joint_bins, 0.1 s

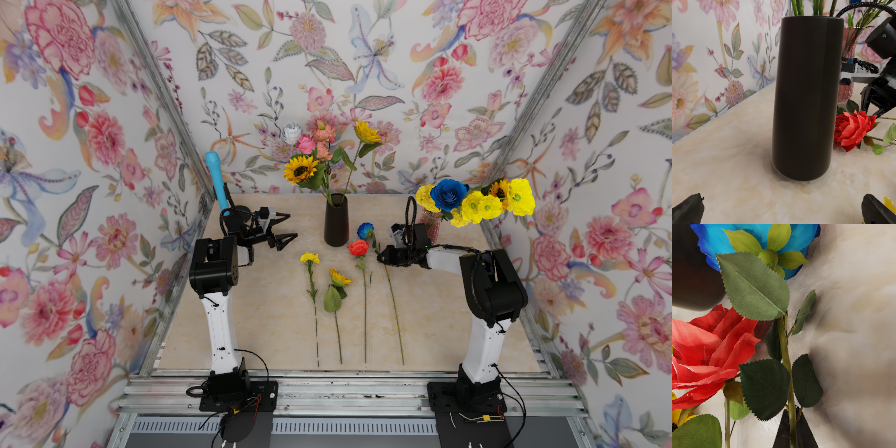R joints 14 114 64 -4 -30 19, 428 -113 26, 38 60 -70, 21 -80 -57, 3. L joints 8 135 72 64 77 -3, 503 211 112, 37 -93 0, -93 -37 2, 93. Camera -117 55 881, 63 -1 -77, 0 -100 1

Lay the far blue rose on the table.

128 128 129 127 127 128 99 128 128 128 128 128 128 255
